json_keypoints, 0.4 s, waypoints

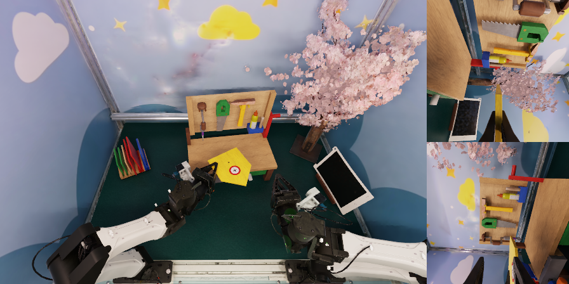R 202 -142 310, 100 6 -1, -1 -7 -100, 34. L 290 54 256, 85 -53 -1, 5 6 100, 6. Camera -124 68 897, 63 -1 -77, -1 -100 1
{"right": {"points": [81.8, -150.0, 311.0, 201.7, -140.3, 336.8, 201.4, -144.2, 282.6]}, "left": {"points": [188.6, 117.6, 257.6, 291.1, 55.0, 269.2, 289.8, 53.5, 243.4]}}

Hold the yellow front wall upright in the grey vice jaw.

{"right": {"points": [80.8, -149.6, 302.6, 200.9, -134.9, 325.5, 199.6, -142.8, 271.2]}, "left": {"points": [173.6, 54.6, 275.7, 287.8, 18.2, 286.9, 287.1, 15.5, 267.1]}}
